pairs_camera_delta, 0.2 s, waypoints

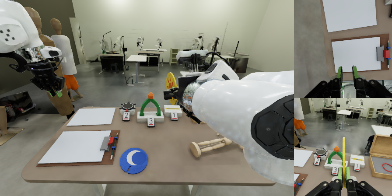R 110 -29 449, -9 -17 98, 99 -14 7, 6. L -432 -18 563, -1 79 62, 100 1 1, 22. Camera 555, 1 -89 -46

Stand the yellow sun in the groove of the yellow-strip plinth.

R: position x=+3 y=-39 z=+20 rotation rx=-6.2 ry=-4.7 rz=+15.5 grip=-6 | L: grip=+1
